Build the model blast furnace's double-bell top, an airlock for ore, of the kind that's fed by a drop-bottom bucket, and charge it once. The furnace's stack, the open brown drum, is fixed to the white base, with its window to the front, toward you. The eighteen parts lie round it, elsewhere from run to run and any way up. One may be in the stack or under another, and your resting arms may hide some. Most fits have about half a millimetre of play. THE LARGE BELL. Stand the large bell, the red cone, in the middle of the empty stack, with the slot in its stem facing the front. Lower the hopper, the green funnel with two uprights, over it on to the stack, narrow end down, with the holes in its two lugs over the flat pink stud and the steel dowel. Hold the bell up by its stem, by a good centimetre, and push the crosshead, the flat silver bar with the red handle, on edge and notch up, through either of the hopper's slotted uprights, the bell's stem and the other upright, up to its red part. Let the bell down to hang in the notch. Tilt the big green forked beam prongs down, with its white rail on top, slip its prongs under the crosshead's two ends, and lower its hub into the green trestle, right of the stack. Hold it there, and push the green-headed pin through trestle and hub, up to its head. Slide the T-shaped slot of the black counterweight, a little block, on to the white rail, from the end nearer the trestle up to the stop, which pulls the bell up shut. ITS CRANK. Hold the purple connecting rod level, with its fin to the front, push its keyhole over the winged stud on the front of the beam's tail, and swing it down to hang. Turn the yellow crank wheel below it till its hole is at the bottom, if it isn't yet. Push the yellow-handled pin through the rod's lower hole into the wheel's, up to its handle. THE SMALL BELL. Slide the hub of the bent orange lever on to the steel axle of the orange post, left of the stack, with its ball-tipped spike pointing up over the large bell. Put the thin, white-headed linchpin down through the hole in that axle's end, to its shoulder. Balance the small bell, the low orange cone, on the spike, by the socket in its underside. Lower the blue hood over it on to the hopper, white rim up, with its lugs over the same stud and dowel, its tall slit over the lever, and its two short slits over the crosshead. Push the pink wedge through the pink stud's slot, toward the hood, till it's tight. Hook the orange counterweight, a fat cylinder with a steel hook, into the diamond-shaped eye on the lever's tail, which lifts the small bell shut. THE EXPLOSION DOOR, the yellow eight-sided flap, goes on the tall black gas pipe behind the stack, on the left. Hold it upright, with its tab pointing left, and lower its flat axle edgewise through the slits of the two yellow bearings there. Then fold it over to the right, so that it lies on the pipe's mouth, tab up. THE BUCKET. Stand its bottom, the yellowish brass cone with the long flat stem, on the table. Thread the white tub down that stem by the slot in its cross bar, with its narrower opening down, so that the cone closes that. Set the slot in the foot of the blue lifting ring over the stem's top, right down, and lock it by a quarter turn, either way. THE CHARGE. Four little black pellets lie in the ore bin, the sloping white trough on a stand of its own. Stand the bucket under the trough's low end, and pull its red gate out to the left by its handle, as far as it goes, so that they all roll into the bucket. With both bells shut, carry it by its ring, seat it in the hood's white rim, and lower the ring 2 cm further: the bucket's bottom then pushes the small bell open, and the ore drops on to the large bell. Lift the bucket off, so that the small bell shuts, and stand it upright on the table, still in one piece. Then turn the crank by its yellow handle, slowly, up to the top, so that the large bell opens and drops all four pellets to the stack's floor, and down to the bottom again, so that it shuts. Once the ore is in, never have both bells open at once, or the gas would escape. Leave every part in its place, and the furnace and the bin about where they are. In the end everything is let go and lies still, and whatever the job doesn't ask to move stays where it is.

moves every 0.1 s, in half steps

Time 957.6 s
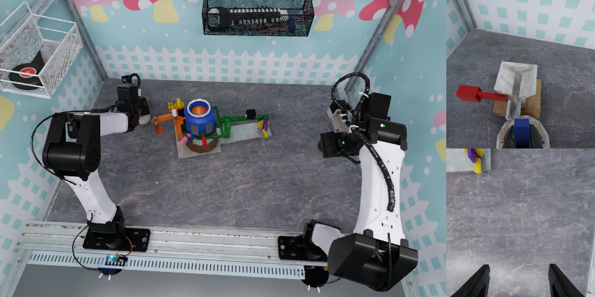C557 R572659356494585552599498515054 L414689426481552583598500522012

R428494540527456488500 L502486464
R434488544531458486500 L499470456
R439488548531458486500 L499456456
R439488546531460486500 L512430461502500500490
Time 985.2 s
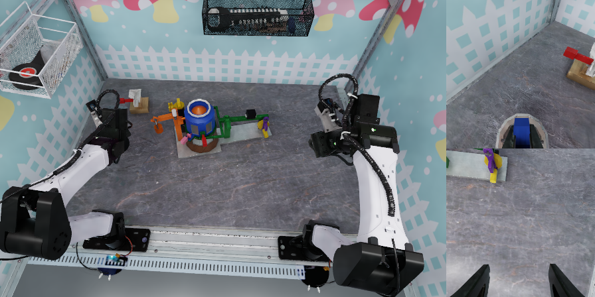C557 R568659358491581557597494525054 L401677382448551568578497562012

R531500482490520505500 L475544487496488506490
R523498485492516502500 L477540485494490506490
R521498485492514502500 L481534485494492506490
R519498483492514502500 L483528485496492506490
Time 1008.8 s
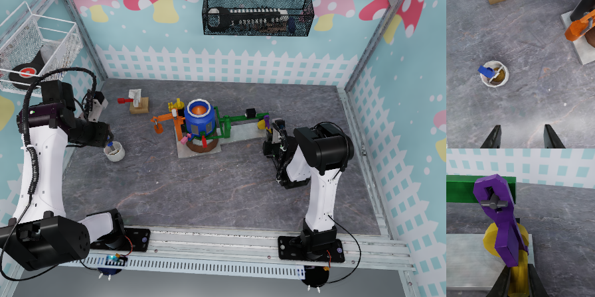C557 R542703404481520596598501519016 L411659362510587547598499481038

R490452499518502503500
R488452497518502503500
R486452497518500503500
R486452497518500505500
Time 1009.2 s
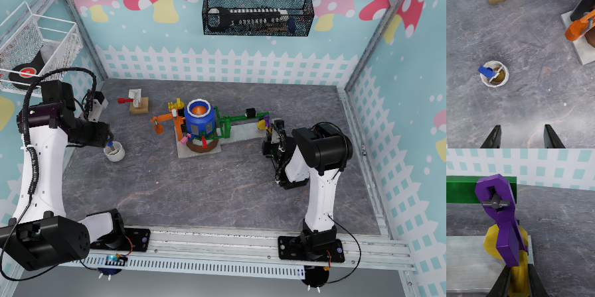C557 R542702404484519597599500517016 L411659362510587547598499481038

R482454497516498505500
R480454497516498505500
R478456495516496505500
R476456495516494505500
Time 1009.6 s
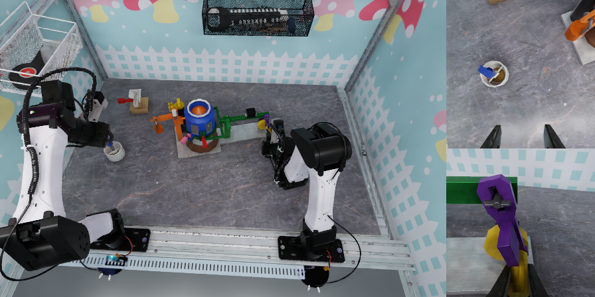C557 R542702404486519597599500515016 L411659362510587547598499481038

R472458496514494505500
R470458494514492505500
R472460494514492505500
R472460496514490505500
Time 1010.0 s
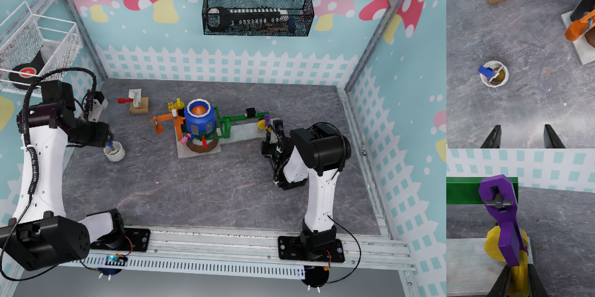C557 R542702404487518597599499513016 L411659362510587547598499481038

R472460496514490505500
R472460496514490505500
R472460496512490505500
R472460494512490505500
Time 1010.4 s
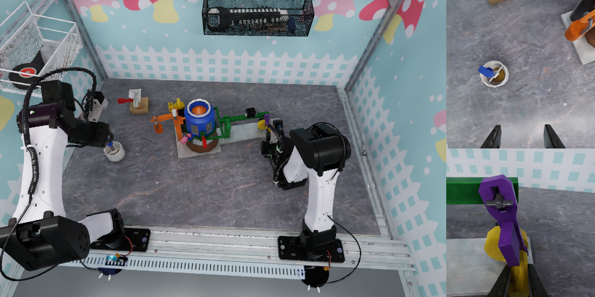C557 R542702404487518597599499513016 L411659362510587547598499481038

R472462496512490505500
R472462496512490505500
R472462496512490505500
R472462496512490505500
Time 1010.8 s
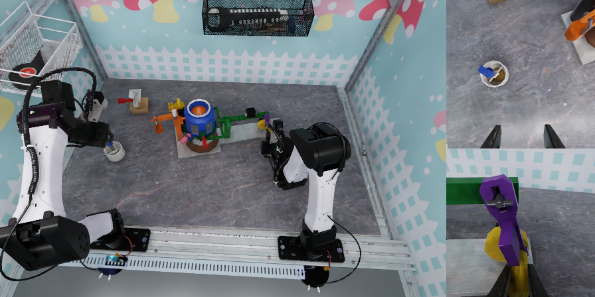C557 R542702404487518598599499513016 L411659362510587547598499481038

R472462496512490505500
R472462496512490505500
R472462496512488505500
R474466495512490505500
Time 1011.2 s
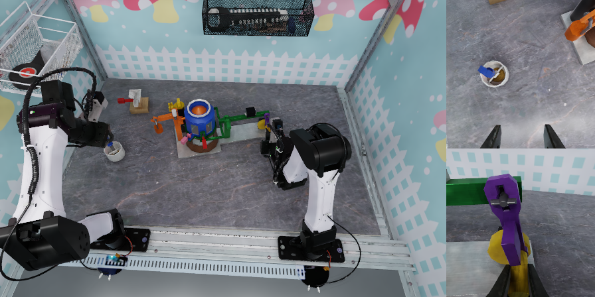C557 R541700404487517598599499513016 L411659362510587547598499481038

R476472495510490505500
R480476497508490506500
R484478497508492504500
R486480499506492504500
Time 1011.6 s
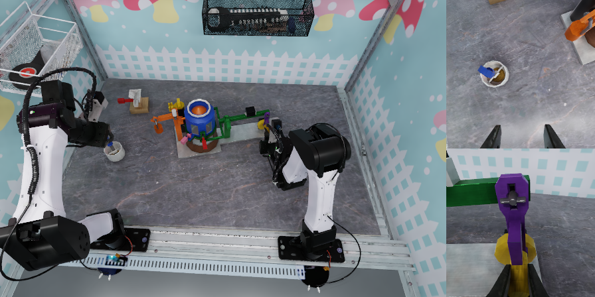C557 R540699404485515598599499515016 L411659362510587547598499481038

R488480499506494504500
R488480499506494504500
R490482499506494504500
R490482499506494504500
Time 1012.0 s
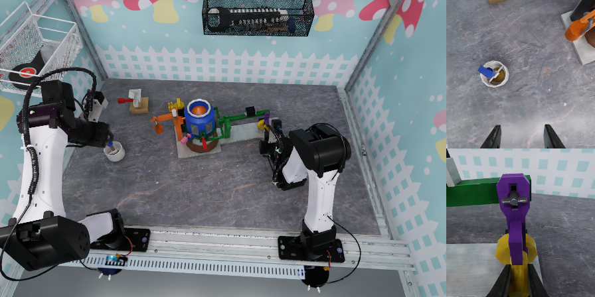C557 R539699403485515598599500516016 L411659362510587547598499481038

R490480499506494504500
R490482499506496504500
R490482499506496504500
R490482499506496504500
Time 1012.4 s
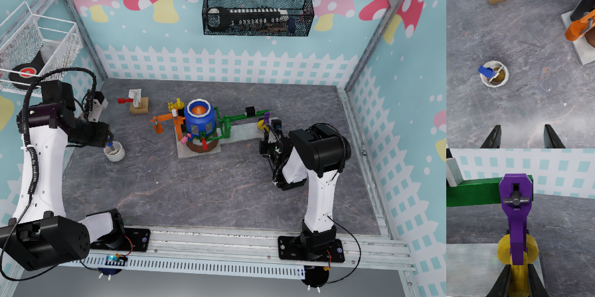C557 R539699403484515598599500516016 L411659362510587547598499481038

R492482498506496504500
R492482498506496504500
R492482498506496504500
R492482498506496504500
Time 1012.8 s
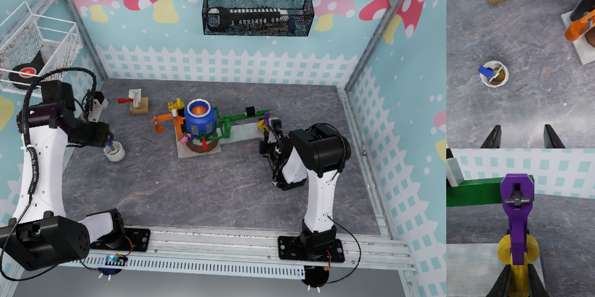C557 R539699403484515598599500516016 L411659362510587547598499481038

R492482498506496504500
R494482500506496504500
R496482500506498504500
R498482500506498504500
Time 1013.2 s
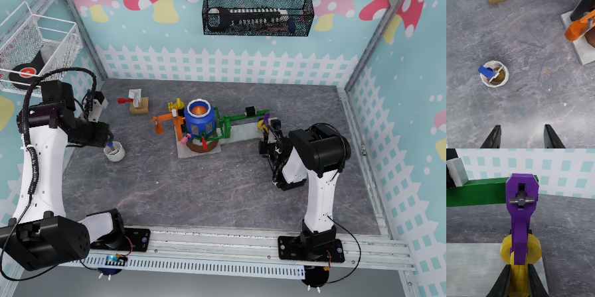C557 R538699403483515597598500518016 L411659362510587547598499481038

R498482500506500504500
R498482500506500504500
R498482500506500504500
R500482500506500502500
R500482502506500502500
R498482502506500502500
R498482502506500502500
R498482502506500502500
R500484502506500502500
R500484504506500502500
R500484504506500502500
R500486504
R496486502
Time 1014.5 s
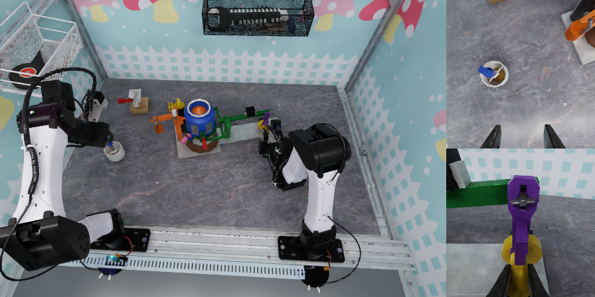C557 R538699403482515597598500518016 L411659362510587547598499481038

R492484500504498504500
R490486501
R488488501
R488490501
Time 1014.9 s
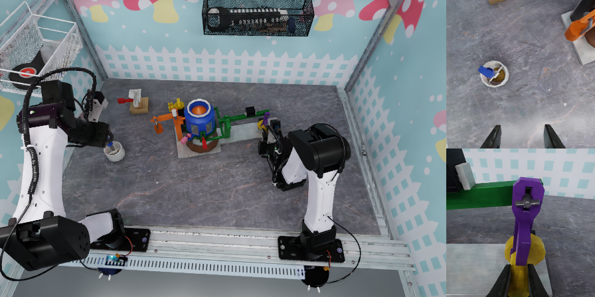C557 R537699403482515597598501518016 L411659362510587547598499481038

R488492501502500502500
R488494501
R488498501500498500500
R486500501
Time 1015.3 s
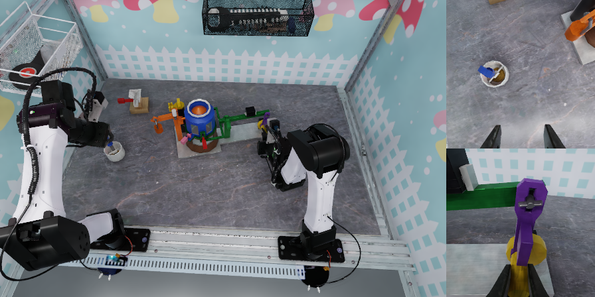C557 R537699402483515597598501517016 L411659362510587547598499481038

R486502501498498500500
R484506501
R484508499496496500500
R484510501494496500500
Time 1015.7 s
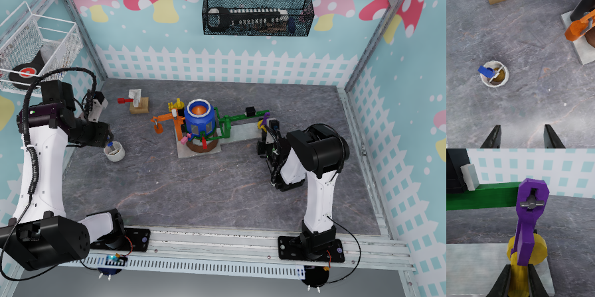C557 R536699402483515597599501517016 L411659362510587547598499481038

R484512501494496500500
R484516501492496498500
R486516501492496498500
R486518501492496498500
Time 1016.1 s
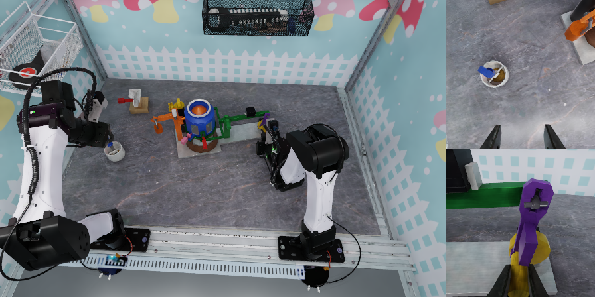C557 R536699402483516597599501517016 L411659362510587547598499481038

R488520501492496498500
R490522501490496499500
R490524501490496499500
R492528502488496499500
R494530502488496497500
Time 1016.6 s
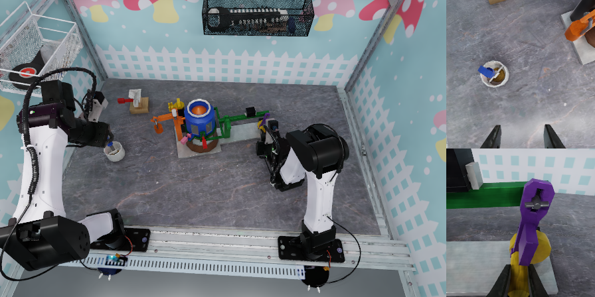C557 R536700402483517597598501517016 L411659362510587547598499481038

R494532502486496497500
R498532502486498497500
R500534504486498497500
R502532504486498497500
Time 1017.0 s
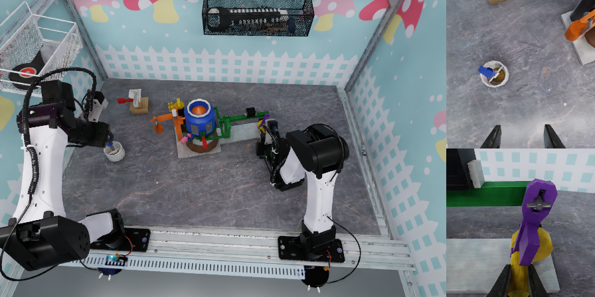C557 R536701402482518597598501518016 L411659362510587547598499481038

R504534504486498497500
R508534506486498497500
R510534505486498497500
R510534505486498497500
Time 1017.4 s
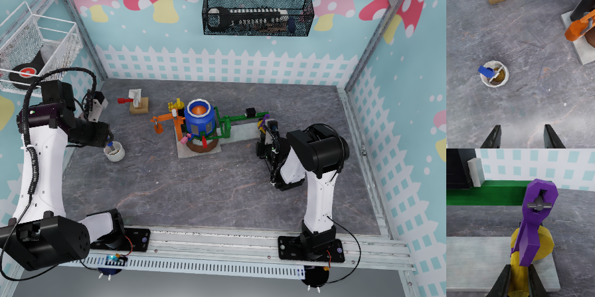C557 R536701402481519596598501519016 L411659362510587547598499481038

R512534505486498497500
R514532505488500497500
R516532507488502497500
R518532507488502497500
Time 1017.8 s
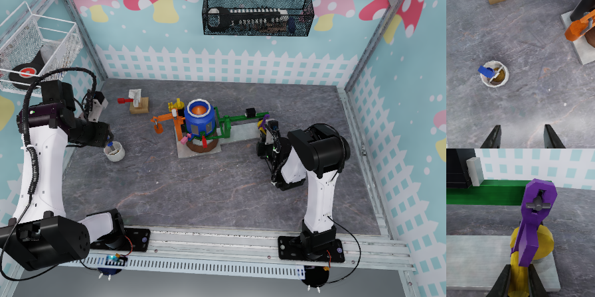C557 R536702402479520596598502521016 L411659362510587547598499481038

R522532507488502495500
R525532509488504495500
R525530509488506495500
R522530507490506495500
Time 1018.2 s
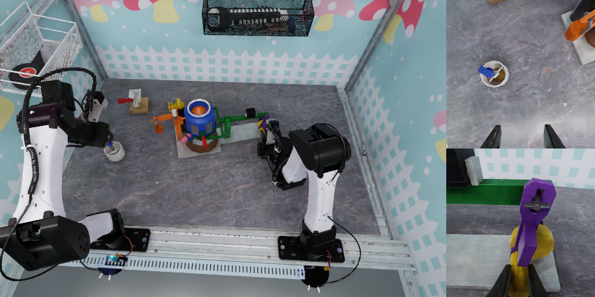C557 R536702402478520595597502522016 L411659362510587547598499481038

R522530507490506495500
R522530507490508495500
R522530507490508495500
R522530507490508495500
R522530507490508495500
R522530507490508495500
R522530507490508495500
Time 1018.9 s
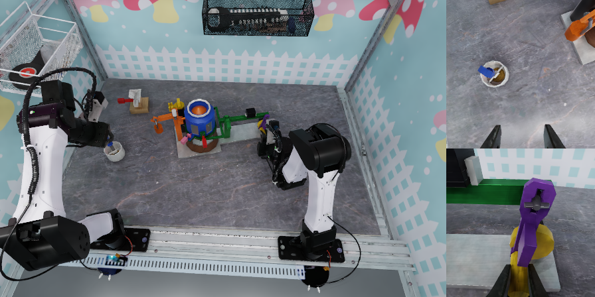C557 R536702402477520595597503523016 L411659362510587547598499481038

R522530507490508495500
R520528507490508495500
R518526507492506494500
R516518505494506496500
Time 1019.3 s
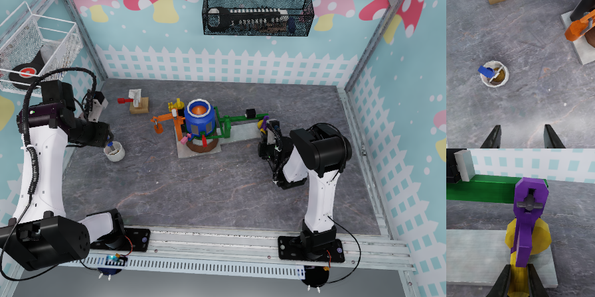C557 R537704402478524595598503522016 L411659362510587547598499481038

R512512505496504496500
R508510504
R506510504
R506508504
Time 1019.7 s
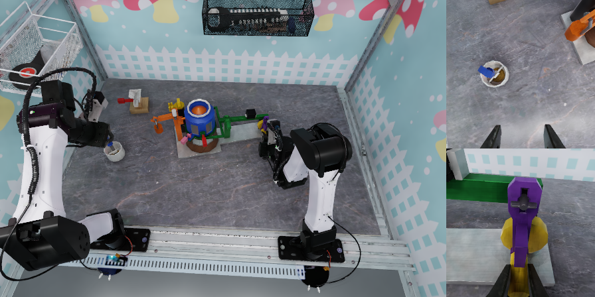C557 R538705403479524595598502521016 L411659362510587547598499481039

R506508504
R506508504
R504508504
R506508504
R504508504
R504508504
R504508504
R504508504
R504508504
R504506502
R504506502
R504506502
R504506502
R504506502
R502506502
R502506500
R502506500
R502506500
R502506500
R502506500
R504506502
R504506502
R504508504
R504508506500500500500
R504508506
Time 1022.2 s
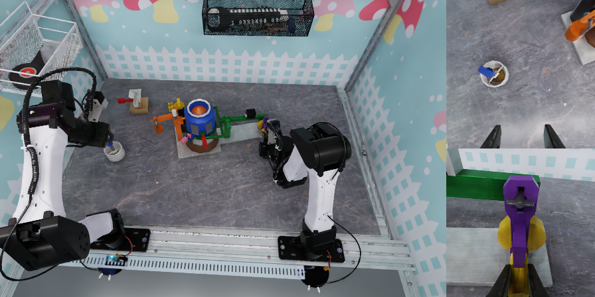C557 R538705403480525595598501521016 L411659362510587547598499481039

R502506504
R504504502
R504502502
R504502500
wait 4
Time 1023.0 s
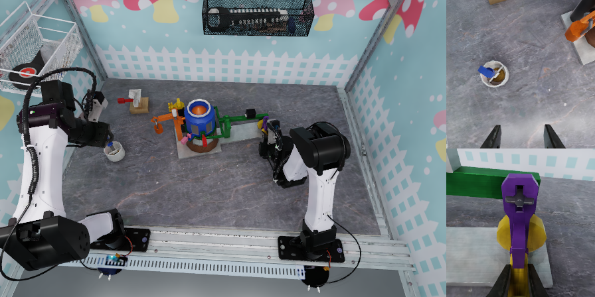C557 R538706404479525595598501521016 L411659362510587547598499481039

hold
hold
hold
hold
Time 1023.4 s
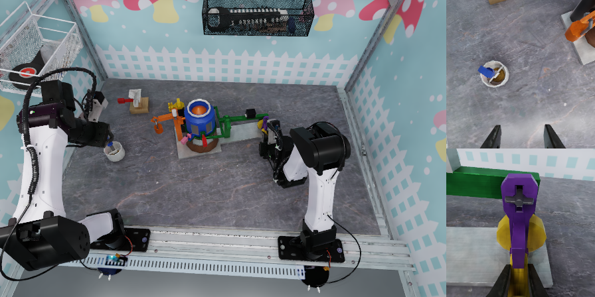C557 R538706404479525595598501521016 L411659362510587547598499481039

R502502500500500500528
R502502500500500500528
R498502496498500500516
R490504493
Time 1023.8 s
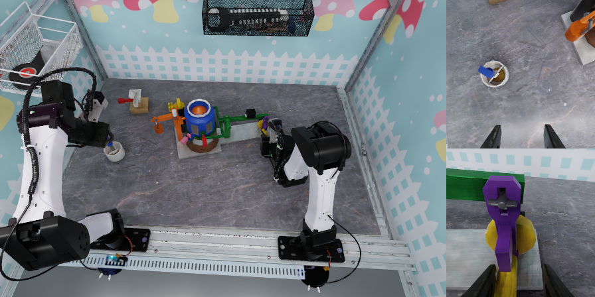C557 R541706405482524595598501519043 L411659362510587547598499481039

R488504493
R486500493
R486500493500494502500
R486500493500494502500
R484500493500494502500
R484500493500494502500
R484500493500494502500
R484500493500494502500
R485500491500494502500
R486500493500494500500
R490500493
R490500493
R490500493
R490500493
R490500493
R490500493
R492500492
R492500494
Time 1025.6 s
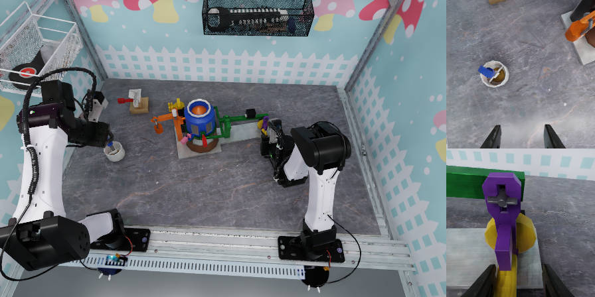C557 R540706405482525595598501518043 L411659362510587547598499481039

R494500494
R494500494
R496500494
R496500494
R496500494
R496500496
R496500496
R496500496
R496500496
R496500496
R496500496
R496500496
R498500496
hold
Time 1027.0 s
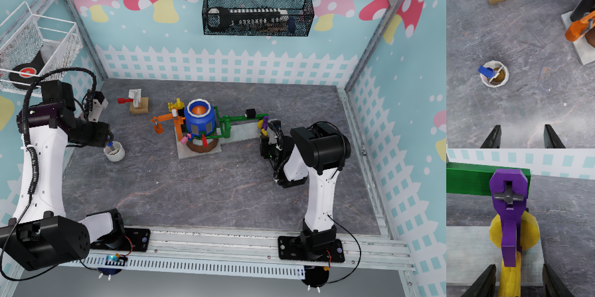C557 R540706404481525595598501519043 L411659362510587547598499481039

hold
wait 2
R505486478
R509474455
R512456437
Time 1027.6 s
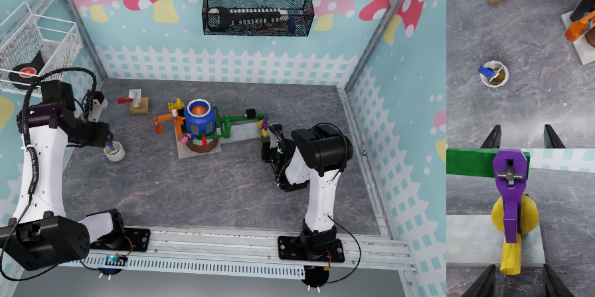C557 R541707398481528594598501520043 L411659362510587547598499481039

R510434437508498500500
R500414438511492485500
R490410434508488471500
R480404431508482461500
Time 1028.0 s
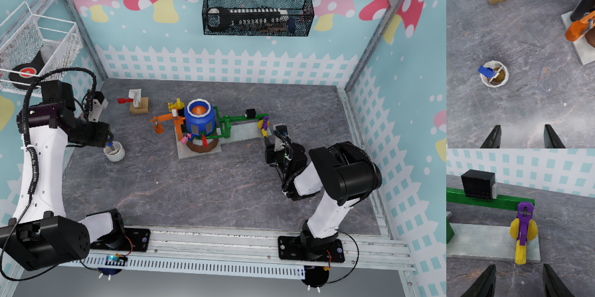C557 R540690388477519595597494525043 L411659362510587547598499481039

R480414429505482454500
R488440427497484446500
R490460424491488440500
R492466424486488439500
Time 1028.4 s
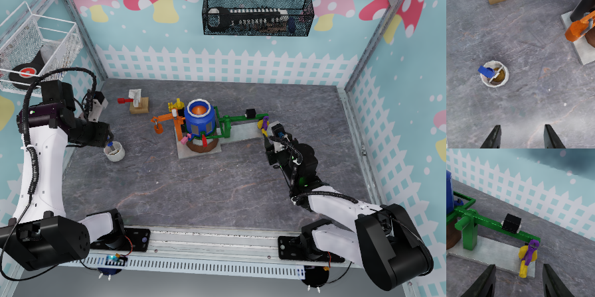C557 R535671375469513594590472534043 L411659362510587547598499481039

R492454430488488439500
R494444432492490438500
R494444430494490438500
R487480447496490438500
